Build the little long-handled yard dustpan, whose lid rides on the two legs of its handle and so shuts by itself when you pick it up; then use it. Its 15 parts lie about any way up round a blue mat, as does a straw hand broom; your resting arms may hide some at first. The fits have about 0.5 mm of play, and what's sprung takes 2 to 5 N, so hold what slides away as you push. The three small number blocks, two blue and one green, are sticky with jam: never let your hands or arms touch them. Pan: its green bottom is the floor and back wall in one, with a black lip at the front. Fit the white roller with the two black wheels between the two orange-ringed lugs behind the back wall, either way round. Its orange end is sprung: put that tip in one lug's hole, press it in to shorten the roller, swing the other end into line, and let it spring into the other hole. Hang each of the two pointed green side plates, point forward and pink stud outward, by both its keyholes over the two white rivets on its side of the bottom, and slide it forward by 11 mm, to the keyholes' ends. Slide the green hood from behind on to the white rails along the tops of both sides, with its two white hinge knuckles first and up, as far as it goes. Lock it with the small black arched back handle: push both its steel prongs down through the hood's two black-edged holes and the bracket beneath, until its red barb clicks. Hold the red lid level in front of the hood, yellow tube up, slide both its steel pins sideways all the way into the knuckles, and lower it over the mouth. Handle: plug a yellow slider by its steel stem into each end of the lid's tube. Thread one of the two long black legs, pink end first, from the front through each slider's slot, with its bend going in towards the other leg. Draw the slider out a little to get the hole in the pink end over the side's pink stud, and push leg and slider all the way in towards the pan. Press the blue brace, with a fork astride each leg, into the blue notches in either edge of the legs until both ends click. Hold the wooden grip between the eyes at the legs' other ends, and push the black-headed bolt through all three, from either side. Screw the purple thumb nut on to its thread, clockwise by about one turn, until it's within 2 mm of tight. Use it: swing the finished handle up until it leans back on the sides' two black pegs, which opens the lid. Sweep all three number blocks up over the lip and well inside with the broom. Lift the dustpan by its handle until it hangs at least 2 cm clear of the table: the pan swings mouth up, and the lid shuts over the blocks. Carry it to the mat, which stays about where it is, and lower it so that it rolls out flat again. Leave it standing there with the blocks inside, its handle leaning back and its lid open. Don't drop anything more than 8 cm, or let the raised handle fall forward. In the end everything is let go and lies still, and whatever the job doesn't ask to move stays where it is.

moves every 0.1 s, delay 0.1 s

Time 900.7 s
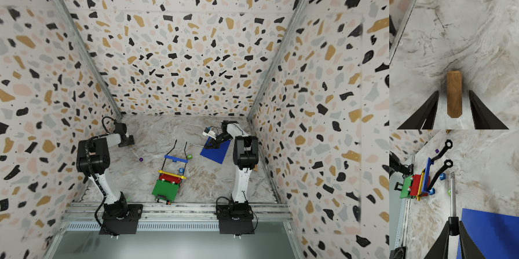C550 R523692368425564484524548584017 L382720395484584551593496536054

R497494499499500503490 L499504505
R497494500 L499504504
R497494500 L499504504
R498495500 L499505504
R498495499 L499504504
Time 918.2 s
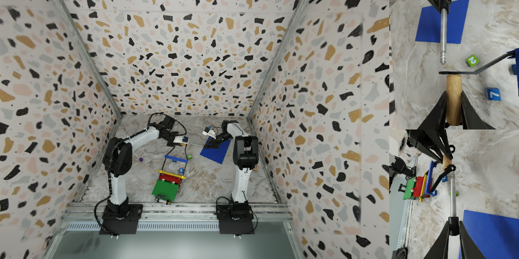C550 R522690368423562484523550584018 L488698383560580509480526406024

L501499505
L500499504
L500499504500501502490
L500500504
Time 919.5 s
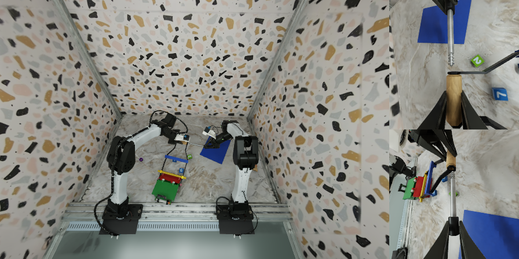C550 R522690368423562484523550584018 L490697386559580508477527406024

hold
hold
hold
hold
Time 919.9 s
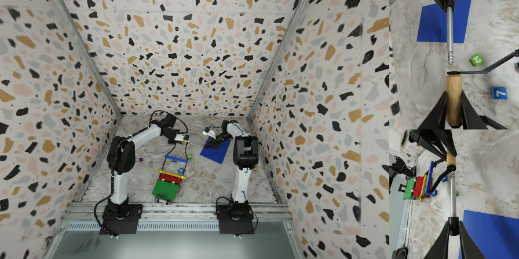C550 R522690368423562484523549584018 L489697386558581508477526406024

R498501498500501501490
R497502495
R496502494500501502490
R495499495
R494494498502501502490
R494492499502501502490
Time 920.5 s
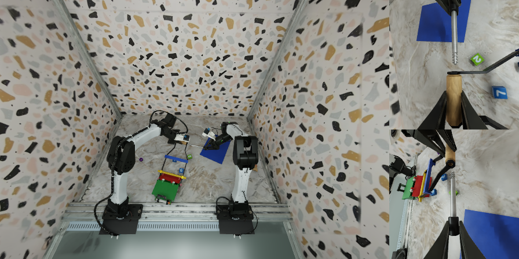C550 R522693367423562483523551583018 L489697386558581509477526406024

R494492499502501502490
R494491499502501502490
R494491499502501502490
R495490499502501502490
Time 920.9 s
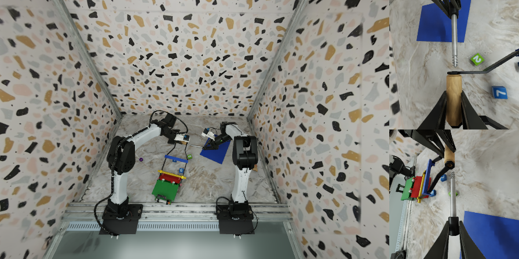C550 R521693368423562484523551583018 L489697386558581509477526406024

R496490498502501502490
R497490498502500503490
R497490498502500503490
R497489498502500502490
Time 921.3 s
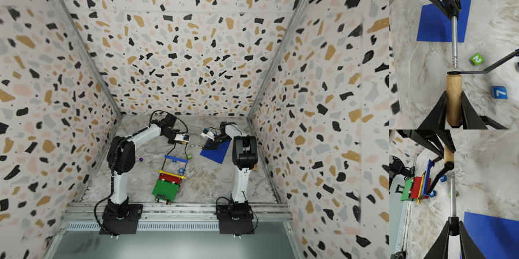C550 R520693368423562484523551583018 L489697386558581509477526406024

R498490498
R498490498
R498490498
R498490498
R498490498
R498490498
R498491498
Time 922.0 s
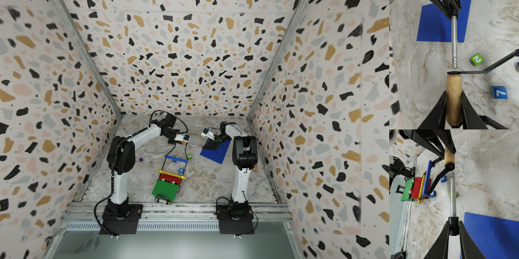C550 R520692368423562484523550583018 L489697386558581509477526406024

R499495498
R499499498
R500502498
R500502498
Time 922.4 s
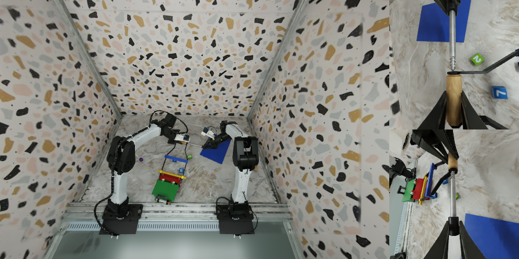C550 R520690367422561485523549584018 L489697386558581509477526406024

R501502499
R501502499
R501502499
R501502499
R501502499
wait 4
R499500502
R498499504
R497501502
R496502500
R495500501
R495497502
R496499506
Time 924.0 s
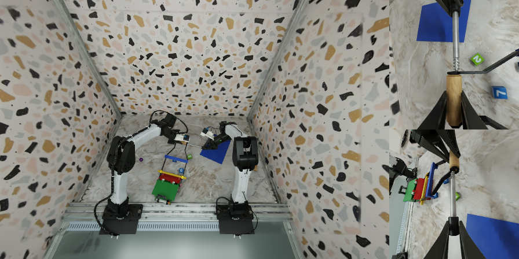C550 R519691367422561484522550583018 L489697386558581509477526406024

R496501508
R494500505
R493499503
R493498505
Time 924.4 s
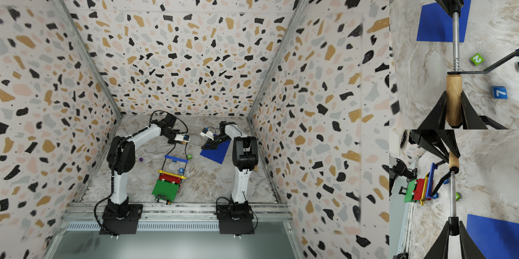C550 R518691367422561484523551583018 L489697386558581509477526406024

R493497507
R493499506
R492501505
R491499505
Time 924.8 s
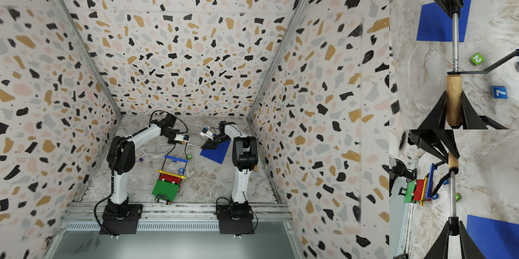C550 R518691367422561484523551583018 L489697386557581509477526406024

R491497504
R491498507
R491499509
R490499507503499500490
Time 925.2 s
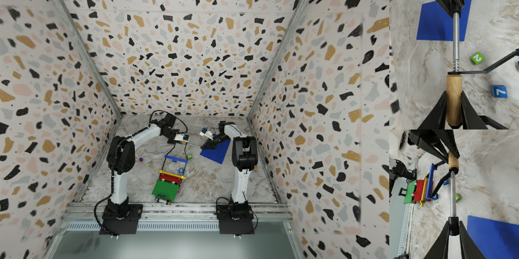C550 R517691367422561484524552582018 L488697387557582509477526406024

R489500505503499500490
R489498506503499500490
R489496508504499500490 L502499500
R488498508504498501490 L503499499
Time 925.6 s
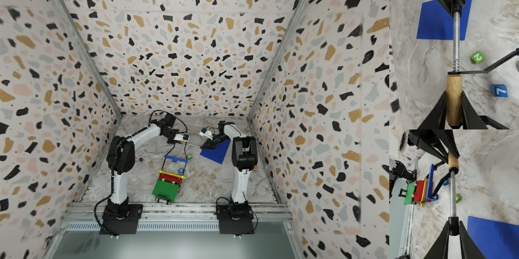C550 R517691367422561484524552582018 L488698387557582509478526406024

R488501509504498501490 L503499499
R487500509505498501490 L503499499
R486499508505498501490 L503499499
R486498508505498501490 L504499499
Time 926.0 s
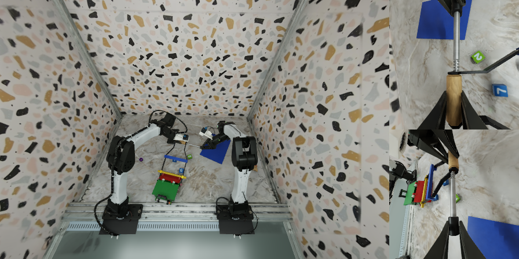C550 R517691367422561484525552581018 L487698387557582509478526406024

R487498508504498501490 L504499498
R488498507504498501490 L505499498
R488498507505497501490 L505499498
R488498507505497501490 L505499498
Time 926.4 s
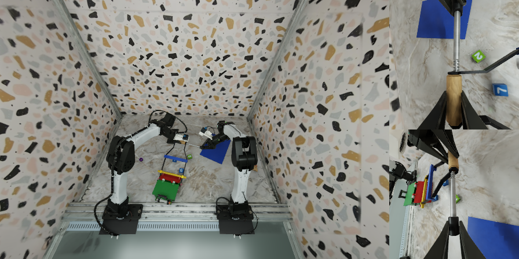C550 R516691367422561484525553581018 L487698387556582510478526406024

R488498507505497501490 L505499498
R488498507505497501490 L505499498
R488498507505497501490 L505499498
R489499507504498501490 L505499498
R490499504502499502490 L506499497
R490499504502499503490 L506498497
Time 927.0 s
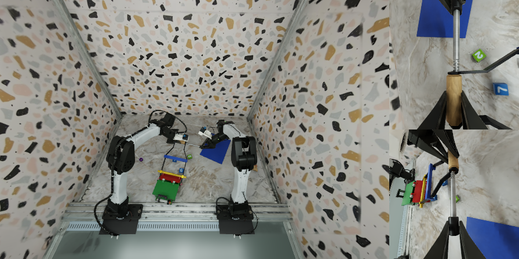C550 R516691368424563485525550583018 L486698388556582510479526406024

R490499504502499503490 L506498497
R490499504502499503490 L506498497
R490499504502499503490 L506498497
R490499504502498503490 L506498497
R490499504502498503490 L506498497
R491499504502498503490 L506498497
R490499504502499503490 L506498497
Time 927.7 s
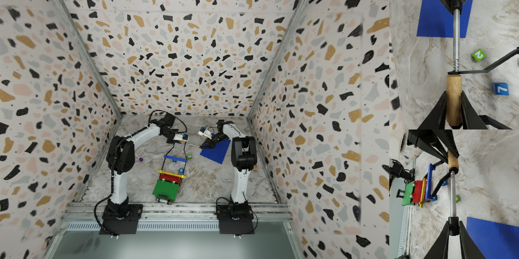C550 R516690368424563485526551582018 L486698388556582510479526406024

R490500503502499504490 L506498497
R490500503502499504490 L506498497
R496500502502498503490 L506498497
R502500501502498503490 L506498497
R507499500502498503490 L506498497
R512499500502498503490 L506498497
R508500501501499503490 L505499497
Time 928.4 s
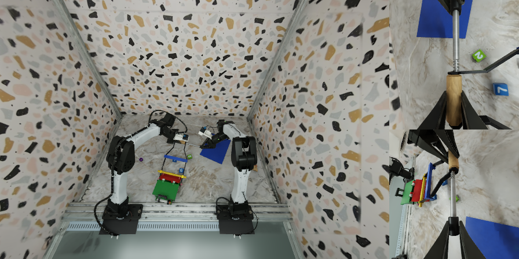C550 R516690368424564485525549584018 L487698388556582510478526406024

R504502502 L502500498
R499501500 L499501498
R497500498 L498501498
R497499500 L498501498
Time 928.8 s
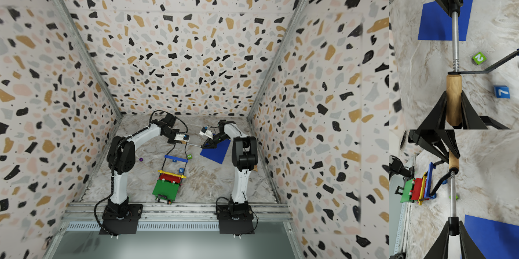C550 R518690368424564485523548585018 L489697388557581510477527407024

R497498503 L498501498
R496501503 L498501498
R494503502 L498501498
R493501501 L498501498
R492498500 L498501498
R492499503 L498501498
R492501505 L498501498
R491501503 L499500498
R489502501
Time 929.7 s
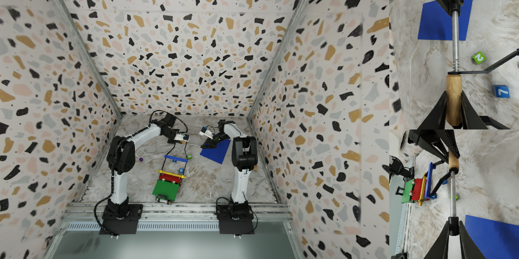C550 R518690368424564485524548584018 L488697388557582510478527406024

R490500502500500503490
R490497503499500503490
R490500504500500503490 L501500498
R489503505500499503490 L501500498
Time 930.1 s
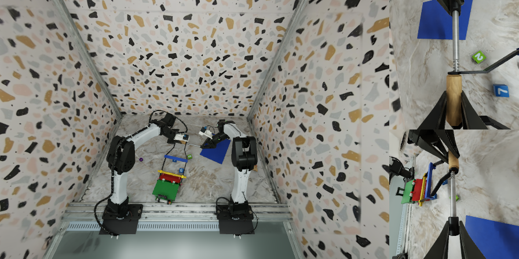C550 R517690368425564485525549584018 L488697388557582510478527406024

R489503505500499504490 L501500498
R489502505501499504490 L502500498
R488500504500499504490 L502500498
R488500504500499504490 L502499498
R488500504500499504490 L502500498
R488501504501499504490 L503499498
R489501504501499504490 L503500498
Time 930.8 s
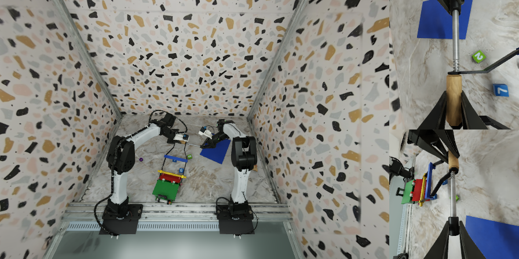C550 R517690368425564484525549583018 L487697388557582510478526406024

R489501504501499504490 L503499498
R489501504501499504490 L503499498
R489501504501499504490 L503499498
R489501504501499504490 L503500498
R489501504501499504490 L503500498
R489501504501499504490 L503499498
R489501504501499504490 L503499498
R489501504501499504490 L503499498
R489501504501499504490 L503499498
R494501503501499504490 L503499498
R500500502501499504490 L503500498
R505500501501499504490 L503499498
R509500501501499504490 L503499498
R506502501501500504490 L502500498
R502504501500501504490
R499501501499501503490 L499501499
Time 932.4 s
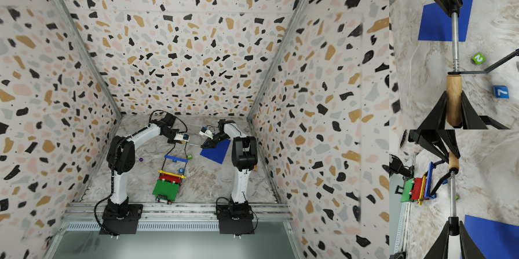C550 R518690368425564485523547585018 L488697387558581509478527406024

R498498500499501503490 L499501499
R498499503499501503490 L499501499
R497501506499501503490 L499501499
R496502503499501503490 L499501499
R494502500499501503490 L499501499
R494500502499501503490 L499501499
R494497504499501503490 L498501499
R493500504498501503490
R492503505499501503490 L499501499
R490501503500501503490
R489499501500501503490
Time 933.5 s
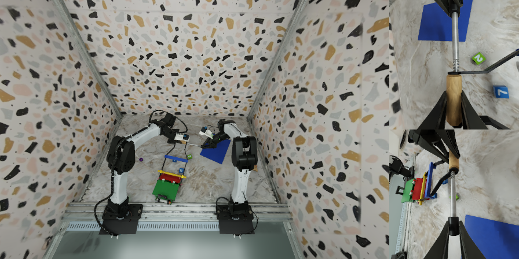C550 R518690368425564485524548584018 L488697387558581509478527406024

R490499504500500504490
R490499508501500504490
R491499508501500504490
R489501506501500504490
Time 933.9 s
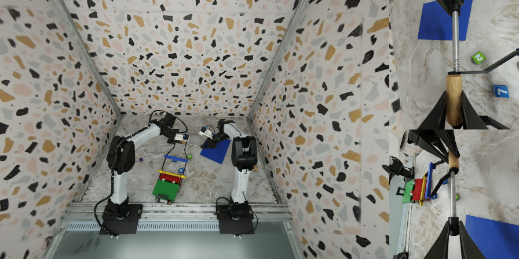C550 R517690368425564484525549584018 L488697387557581509478527406024

R488503504501500504490
R488504504501500505490
R487502505501500505490
R487500506501500505490
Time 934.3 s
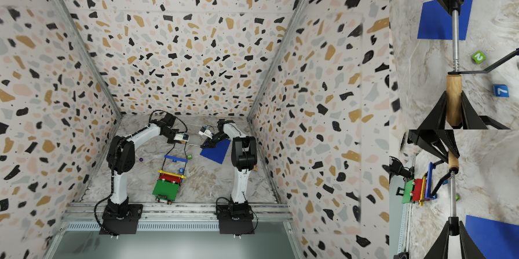C550 R517690368425565484525549583018 L488697388557582510478526406024

R488500506501500505490 L502500498
R488500506502499505490 L502500498
R488500506502499505490 L502500498
R488500506502499505490 L502500498
R488500506502499505490 L502500498
R488500506502499505490 L502500498
R488500506502499505490 L502500498
R488500506502499505490 L502500498
R488500506502499505490 L502500498
R488500506502499505490 L502500498
R488500506502499505490 L502500498
R488500506502499505490 L502500498
R488500506502499505490 L502500498
R494500504502499505490 L502500498
R499500503502499505490 L502500498
R504500502502499505490 L502500498
R509500500502499505490 L502500498
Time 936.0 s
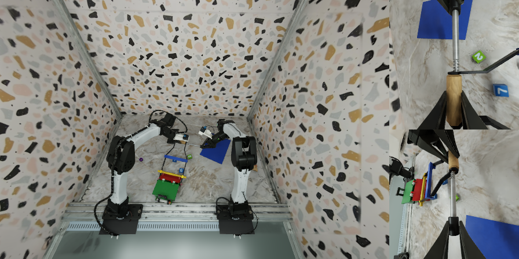C550 R517690368425565484525549584018 L487697388557582510478526406024

R505501500501500505490 L502500499
R500502498500501504490
R498500501499501504490 L498501499
R498497504499501504490 L497501499
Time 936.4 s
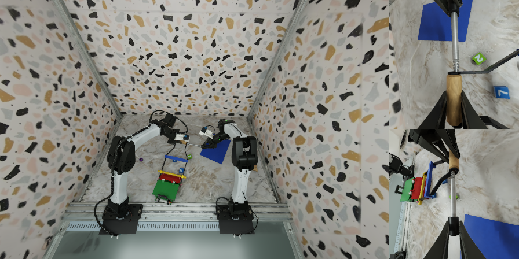C550 R518690368425564485523547585018 L489697387558581510477527406024

R497499504499501503490 L498501500
R496503504499501503490 L498501500
R495501502499501503490 L498501500
R493498500499501503490 L498501500
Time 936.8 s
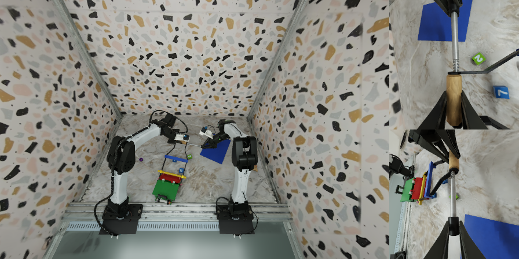C550 R518690368425564485523547585018 L489697387558581509477527406024

R493499504499501503490 L497501500
R493499507499501503490 L498501500
R492501505499501503490 L498501500
R490503503500501504490 L498501500
R490500503500501504490 L498501500
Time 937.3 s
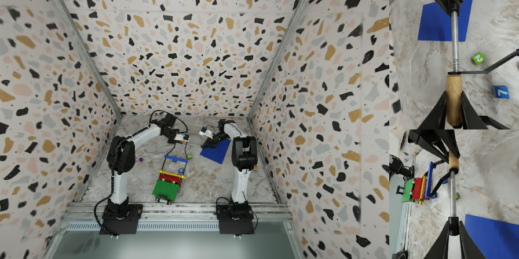C550 R518690368425565484524548584018 L489697387558581509477527406024

R489497504500500504490
R490499506500500504490
R490502507500500504490
R490502508501500504490
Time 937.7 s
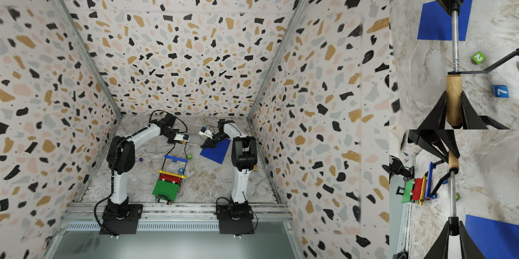C550 R517690368425565484524549584018 L488697387557581509478526406024

R489502505501500505490
R487501502501500505490
R487501501501500505490
R487500504501500505490
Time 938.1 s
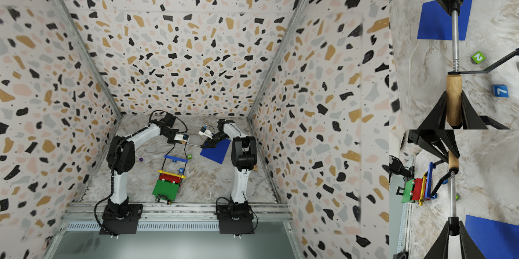C550 R517690368425565484524549584018 L488697387557582509478526406024

R488500505501500505490 L502499499
R488499505501500505490 L503499499
R488499505501500505490 L503499499
R488499505501500505490 L503499499
R489499505501500505490 L503499499
R489499505501500505490 L503499499
R489499505501500505490 L503499499
R488499505501500505490 L503499499
R488499505501500505490 L503499499
R489499505501500505490 L503499499
R489499505501500505490 L503499499
R489499505501500505490 L503499499
R489499505501500505490 L503499499
R489499505501500505490 L503499499
R494499504501500505490 L503499499
R499499503501500505490 L503499499
R504500502501500504490 L503499499
R509499500501500504490 L503499499
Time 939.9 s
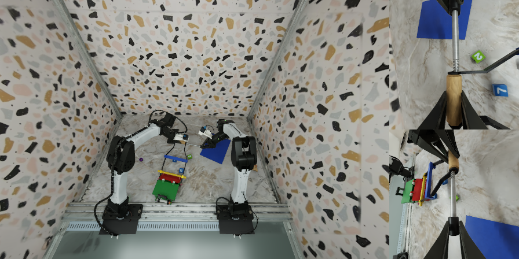C550 R517690368425565484524549584018 L487698387557582509478526406024

R506498500501500504490 L502499499
R502498498500501504490
R499498502499501504490
R499499506499502504490
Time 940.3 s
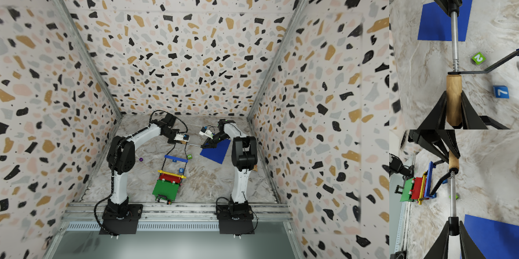C550 R518690368425565484523547585018 L489697387557581509477527406024

R497501503499501504490
R496503501499501504490
R495499502499501504490
R494496503499502504490
R494499504499502504490
R493502507499501504490
R492501503499501504490
R490499499499501504490
R491498503499501504490
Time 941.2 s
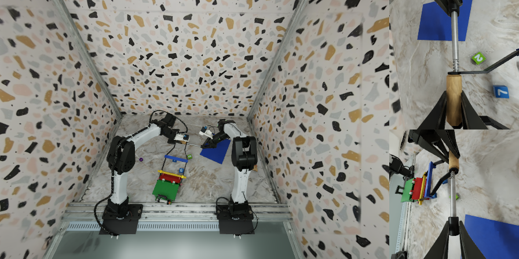C550 R518690368425565484524548585018 L488697387557581509478527406024

R491497507500501504490
R491500505500501504490
R490502504500500504490
R490503504501500504490
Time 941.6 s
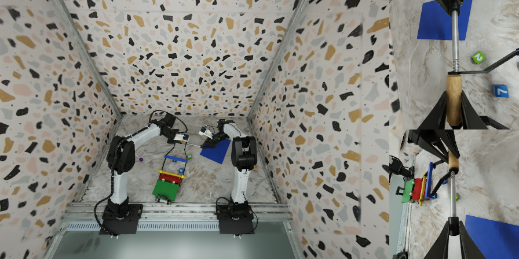C550 R517690368425565484524549584018 L488697387557582509478526406024

R489500504501500504490
R488496503501500504490
R488497504501500504490 L502499499
R488499506501500505490 L502499499
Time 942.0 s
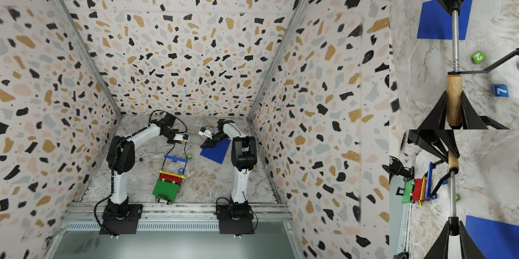C550 R517690368425565484525549583018 L487698387557582509478526406024

R488499506502500505490 L502499499
R488499506502500505490 L502499499
R488499506502500505490 L502499499
R488499506502500505490 L503499499
R489499506502500505490 L503499499
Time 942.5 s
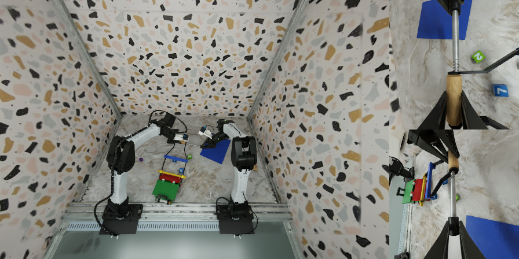C550 R517690368425565484525550583018 L487698387557582509478526406024

R489499506502499505490 L503499499
R489499506502499505490 L503499499
R489499506502499505490 L503499499
R489499506502500505490 L503499499
R489499506502500505490 L503499499
R489499506502499505490 L503499499
R489499506502499505490 L503499499
R489499506502499505490 L503499499
R494499505502500505490 L503499499
R499499503502500505490 L503499499
R505499502502500505490 L503499499
R509499501502500505490 L503499499
R506497501501500504490 L502499500
R502495502501501504490
R499499504500501504490 L499499502
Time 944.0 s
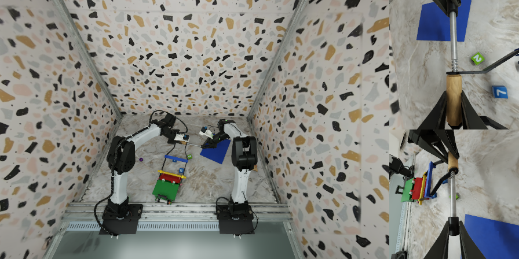C550 R518690368425565484524548585018 L489697387558581509477526406024

R499503506500501504490 L498500502
R497501502500501504490 L498500502
R495499499500501504490 L498500502
R495498503500501504490 L498500502
R495497506500501504490 L498500502
R494500505500501504490 L498499502
R492503503500501504490 L498499502
R491499503500501504490 L498499502
R491495501500501504490 L498499502
R491498505500501504490 L499499502
R491500509500501504490 L499499502
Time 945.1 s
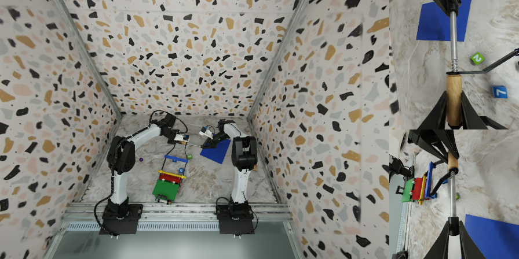C550 R518690368425564484524549584018 L488698387557581508477526406024

R489500505500501504490 L499499502
R488501502501500504490 L499499502
R488501502501500504490 L500499502
R489498504501500504490 L501499502
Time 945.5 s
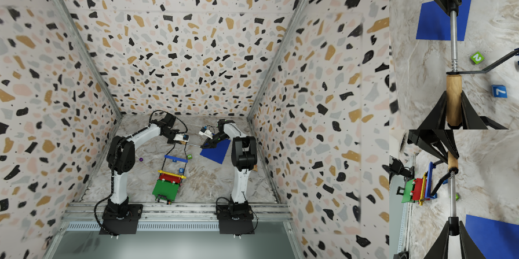C550 R517690368425565484524549584018 L488698387557582508478525406024

R489495507501500504490 L501499502
R488497507501500504490 L501498502
R487499506502500505490 L502499502
R487499506502500505490 L502499502
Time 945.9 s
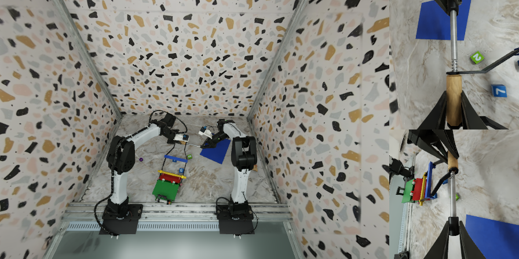C550 R517690368426565484525549583018 L488698387557582508478525406024

R488499506502500505490 L502499502
R488500506502500505490 L502498502
R488500506502500505490 L502498502
R488500506502500505490 L502498502
R488499506502500505490 L502499502
R488499506502500506490 L503498502
R488500506502500506490 L503498502
R488499506503500506490 L503498502
